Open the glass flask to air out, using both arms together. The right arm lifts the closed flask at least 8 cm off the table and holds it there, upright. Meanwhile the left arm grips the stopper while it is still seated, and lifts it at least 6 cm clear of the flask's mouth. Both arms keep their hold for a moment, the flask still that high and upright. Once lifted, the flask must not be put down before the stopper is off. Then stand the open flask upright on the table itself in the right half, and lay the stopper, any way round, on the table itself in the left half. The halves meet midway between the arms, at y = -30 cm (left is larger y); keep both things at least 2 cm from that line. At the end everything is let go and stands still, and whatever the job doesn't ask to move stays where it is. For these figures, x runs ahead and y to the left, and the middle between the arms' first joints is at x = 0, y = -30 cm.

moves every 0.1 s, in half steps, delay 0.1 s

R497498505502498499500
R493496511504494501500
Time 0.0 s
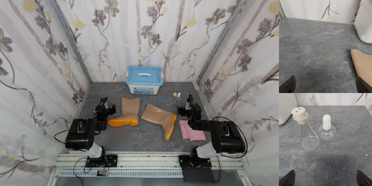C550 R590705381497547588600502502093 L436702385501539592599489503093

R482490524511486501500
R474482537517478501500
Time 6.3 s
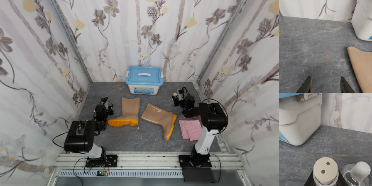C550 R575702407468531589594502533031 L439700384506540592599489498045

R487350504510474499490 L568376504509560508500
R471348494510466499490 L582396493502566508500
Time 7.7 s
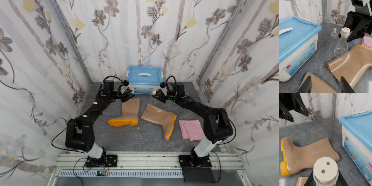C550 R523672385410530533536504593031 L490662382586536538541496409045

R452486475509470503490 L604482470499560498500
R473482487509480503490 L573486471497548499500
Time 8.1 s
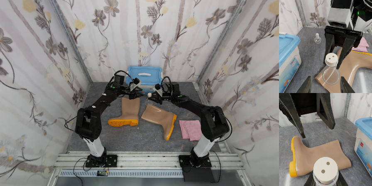C550 R516672381407530523525504597031 L504660381592536516518498402045

R494484500508490506490 L512494479497516497500
R492482500508490506490 L508492485497510497500
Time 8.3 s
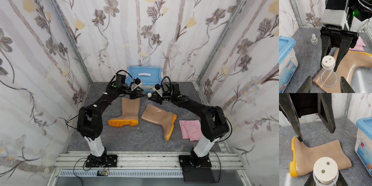C550 R516672381407530522525504597031 L506660380593536511512497401045

R492482500508490506490 L508492487497510497500
R494484502508492504490 L507490489499508496500
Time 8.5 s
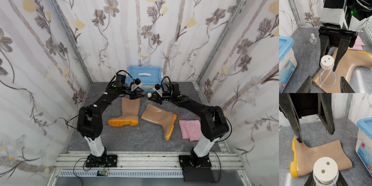C550 R516672381407529521523504597031 L506661379593537509511497401045

R496488501508496504490 L508490491498508494500
R498492501 L508492491499506496500
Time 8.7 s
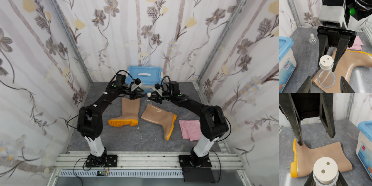C550 R515671381406528519521503598031 L506660378593536508510496401045

L505494494
L503496497
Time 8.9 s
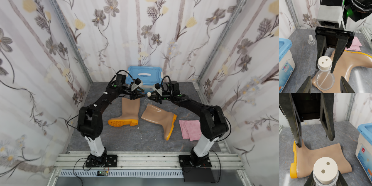C550 R515670381406527519520501598031 L507659378593535507508496400045

hold
R502504499
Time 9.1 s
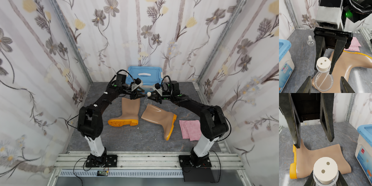C550 R515669381405526519520501598031 L507659377594535506508496400045

R502506499
R502506499
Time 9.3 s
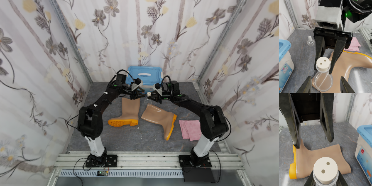C550 R515669381405526519520500598031 L507659377594535506508496400045

R502506499
R502506499
R502506499
hold
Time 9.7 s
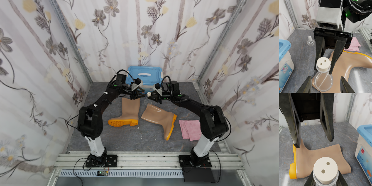C550 R515670381405526519520501598031 L507659377594535506508496400045

hold
hold
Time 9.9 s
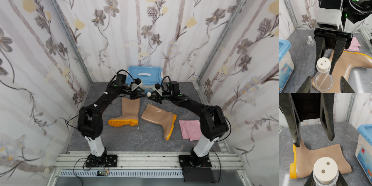C550 R515670381405526519520501598031 L507659377594535506508496400045

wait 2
L511504503
L523506505
L538510509
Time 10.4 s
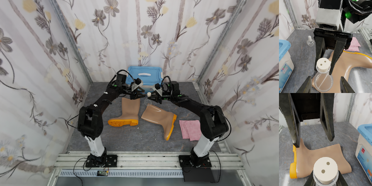C550 R515670381406526519520501598031 L508659377594535505507496400045

L547512515
L544508520
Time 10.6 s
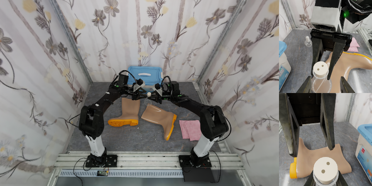C550 R515670381406526519520501598031 L511661376594535503505494400045

L539502523504494499500
L523496520504494499500
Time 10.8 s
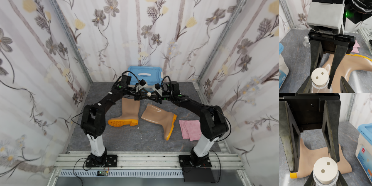C550 R515670381406527519520501598031 L514662377594535503505494400045

L512492517504494499500
L501490516506494500500
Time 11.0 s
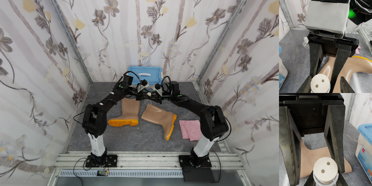C550 R515670381406527519520501598031 L517663377594535502505493400045

L498490515506494500500
L498492513504494501500
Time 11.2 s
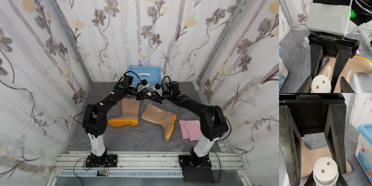C550 R515670381406527519520501598031 L517663378594535503505494400045

L498494513504494501500
L499494511
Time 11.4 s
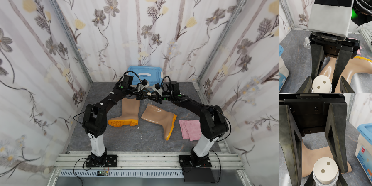C550 R515670381406527519520501598031 L517662378594535504506494400045

L498494507
L499496504
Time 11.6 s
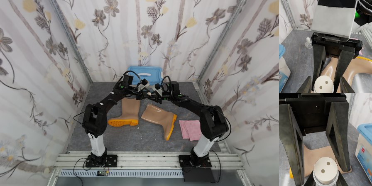C550 R515670381406527520521501598031 L517662379593535505507495400045

hold
hold
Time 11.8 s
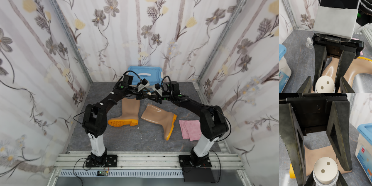C550 R515670381406527520521501598031 L517662379593535506508496400045

L499496498
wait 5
L499498498499502498460
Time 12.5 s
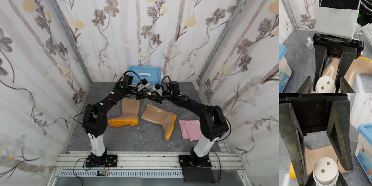C550 R515670381406527520521501598031 L517662379593535506508496400045

L499498498499502498460
L499498498499502498476
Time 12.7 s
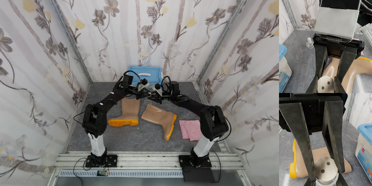C550 R515670381406527519520501598031 L517662379593535506508496400025

L501498496499502498476
L501498496499502498476
R500498500497500499490 L499486496502502499490
L496474495506502498490
R500498500495500497490 L492452494510502499490
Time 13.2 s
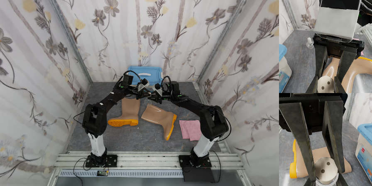C550 R515670381406527519520501598031 L517662379593535506508496400025

R500500500492500496490 L487432493515502500490
R502504499490500495490 L486416490520502498490
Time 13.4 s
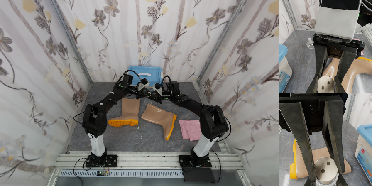C550 R515669381405526519520501598031 L517661380593536506508496400025

R503514497487502492490 L484404488524504497490
R505528494482502489490 L481396485526504496490
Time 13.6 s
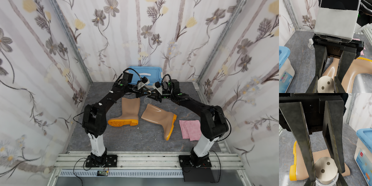C550 R515666382405525519519500598031 L517658380593537507508498400025

R506536494479502488490 L479382486530504495490
R508544493477504486490 L476372484534504494490
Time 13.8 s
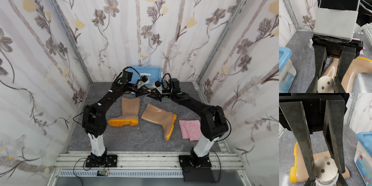C550 R514663382404524517517498598031 L516655380592538508508499400025

R510558491472506484490 L476366484535504491490
R512574492469508480490 L474358485534504489490
